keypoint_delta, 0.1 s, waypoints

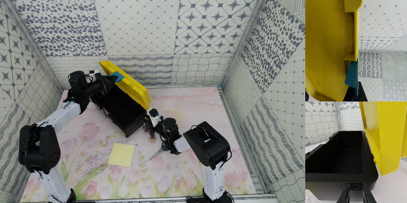R -42 766 509, -73 12 68, 68 1 73, 19. L -192 588 631, 75 9 66, 5 -100 8, 5. Camera 893, 0 78 63, 100 0 0

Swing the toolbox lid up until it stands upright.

R496501496516502516490501488 L552468543488567501482555494
